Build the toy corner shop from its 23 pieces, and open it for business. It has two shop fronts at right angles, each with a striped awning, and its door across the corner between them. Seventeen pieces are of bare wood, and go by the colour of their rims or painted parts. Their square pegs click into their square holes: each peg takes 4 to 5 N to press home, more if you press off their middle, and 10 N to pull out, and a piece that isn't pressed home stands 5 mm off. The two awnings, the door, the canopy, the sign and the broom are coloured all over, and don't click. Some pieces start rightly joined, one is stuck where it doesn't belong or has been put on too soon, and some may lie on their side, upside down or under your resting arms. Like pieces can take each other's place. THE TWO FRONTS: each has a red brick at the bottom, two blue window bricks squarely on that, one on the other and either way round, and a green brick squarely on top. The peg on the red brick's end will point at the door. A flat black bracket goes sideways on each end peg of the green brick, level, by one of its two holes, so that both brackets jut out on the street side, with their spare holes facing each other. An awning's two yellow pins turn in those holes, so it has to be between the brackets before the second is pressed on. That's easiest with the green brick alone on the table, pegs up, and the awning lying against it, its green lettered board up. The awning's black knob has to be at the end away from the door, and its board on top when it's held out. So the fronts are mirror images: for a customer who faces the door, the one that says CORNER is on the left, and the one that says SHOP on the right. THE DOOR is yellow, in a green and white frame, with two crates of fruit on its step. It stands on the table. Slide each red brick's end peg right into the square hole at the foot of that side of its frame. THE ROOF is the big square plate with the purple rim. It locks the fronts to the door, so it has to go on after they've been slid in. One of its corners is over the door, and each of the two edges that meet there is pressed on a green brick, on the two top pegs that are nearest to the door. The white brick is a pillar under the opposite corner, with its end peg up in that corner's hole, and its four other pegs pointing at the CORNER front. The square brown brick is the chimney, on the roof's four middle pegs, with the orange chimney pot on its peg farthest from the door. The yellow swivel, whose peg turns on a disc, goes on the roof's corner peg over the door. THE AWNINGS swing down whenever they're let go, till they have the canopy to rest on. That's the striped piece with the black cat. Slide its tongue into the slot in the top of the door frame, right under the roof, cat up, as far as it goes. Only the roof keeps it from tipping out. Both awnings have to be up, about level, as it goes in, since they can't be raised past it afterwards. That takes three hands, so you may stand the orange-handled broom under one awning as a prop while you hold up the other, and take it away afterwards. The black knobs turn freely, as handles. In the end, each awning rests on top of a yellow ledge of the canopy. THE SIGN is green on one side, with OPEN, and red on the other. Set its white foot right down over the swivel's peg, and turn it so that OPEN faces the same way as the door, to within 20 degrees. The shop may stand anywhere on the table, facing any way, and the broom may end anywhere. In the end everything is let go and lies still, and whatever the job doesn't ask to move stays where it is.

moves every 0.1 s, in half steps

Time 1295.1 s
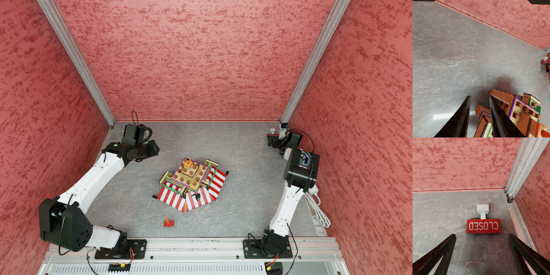C550 R610713429497548588600501502089 L443677375522578559593466510032

R502496501 L475500518506484508500
L476500519506484508500
L476500519506484508500
L476500519506484508500
L476500519506484508500
L476500519506484508500
L477498518508486506500
L481498513506488505500
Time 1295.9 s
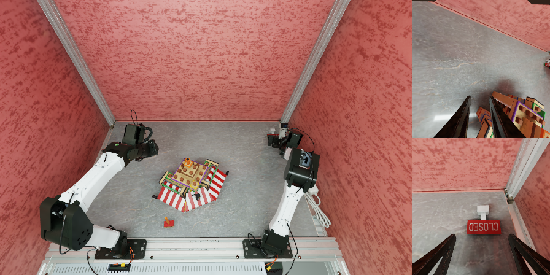C550 R610713430497547588600501502089 L442677377518577561594468513032

L485498508505492504500
L489502504502492501500
L490502502502494501500
L490502502502494501500
L492502501
L492504501
L492504501
